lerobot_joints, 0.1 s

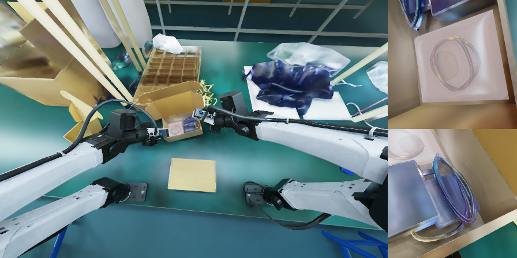R joints 34 95 49 -3 -20 -43, 307 -32 85, 33 64 -70, 94 -19 27, 0. L joints -17 71 26 -6 23 67, 262 165 62, 44 -53 -73, -89 -12 -45, 0. Camera 66 4 554, 39 1 -92, 2 -100 -1
{"right_j1.pos": 34.0, "right_j2.pos": 94.7, "right_j3.pos": 49.4, "right_j4.pos": -3.4, "right_j5.pos": -19.7, "right_j6.pos": -43.0, "right_grip.pos": 0, "left_j1.pos": -17.3, "left_j2.pos": 71.3, "left_j3.pos": 25.5, "left_j4.pos": -6.3, "left_j5.pos": 22.5, "left_j6.pos": 66.6, "left_grip.pos": 0}

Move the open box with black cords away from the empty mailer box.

{"right_j1.pos": 30.7, "right_j2.pos": 87.7, "right_j3.pos": 44.1, "right_j4.pos": -4.2, "right_j5.pos": -31.1, "right_j6.pos": -46.7, "right_grip.pos": 0, "left_j1.pos": -26.2, "left_j2.pos": 75.7, "left_j3.pos": 32.6, "left_j4.pos": -2.5, "left_j5.pos": 25.3, "left_j6.pos": 61.3, "left_grip.pos": 0}
